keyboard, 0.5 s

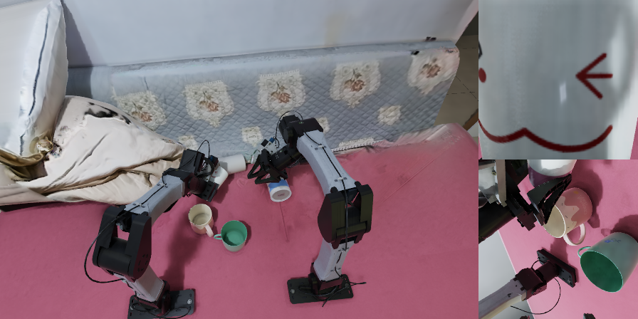R 29 691 409, -75 63 -21, 65 75 -8, 35. L -140 834 452, 22 91 36, 87 -1 -50, 66. Camera 952, -2 82 57, 100 3 0

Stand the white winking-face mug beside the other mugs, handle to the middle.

L> d26 r38 s45 i6 e12 l13 x41
